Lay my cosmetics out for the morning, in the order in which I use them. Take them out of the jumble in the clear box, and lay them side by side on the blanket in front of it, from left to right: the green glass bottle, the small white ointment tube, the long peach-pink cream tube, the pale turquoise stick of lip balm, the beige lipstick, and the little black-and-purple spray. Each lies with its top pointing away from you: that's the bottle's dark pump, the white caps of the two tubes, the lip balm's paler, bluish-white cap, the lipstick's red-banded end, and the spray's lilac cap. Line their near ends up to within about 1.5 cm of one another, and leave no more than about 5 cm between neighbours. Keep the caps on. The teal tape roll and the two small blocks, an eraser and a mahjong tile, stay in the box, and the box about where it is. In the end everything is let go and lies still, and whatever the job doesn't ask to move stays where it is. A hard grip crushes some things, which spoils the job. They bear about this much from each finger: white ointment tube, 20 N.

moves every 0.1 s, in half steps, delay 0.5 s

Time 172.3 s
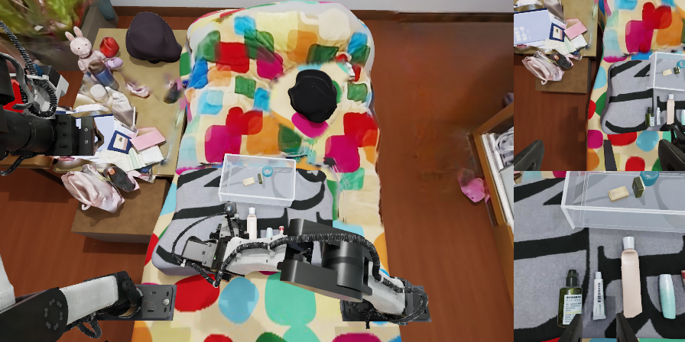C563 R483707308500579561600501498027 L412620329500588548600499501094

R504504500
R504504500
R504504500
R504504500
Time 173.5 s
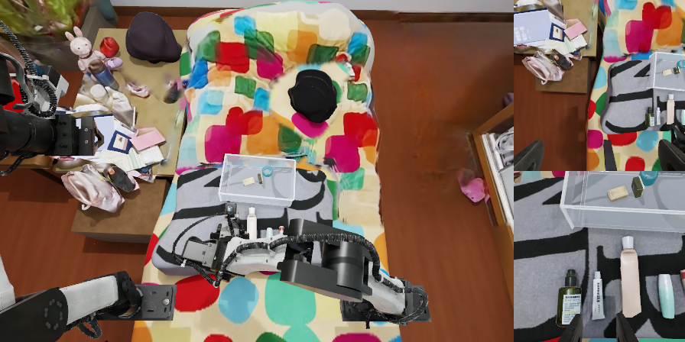C563 R483707308501580561600501498027 L412620329500588548600499501094

done
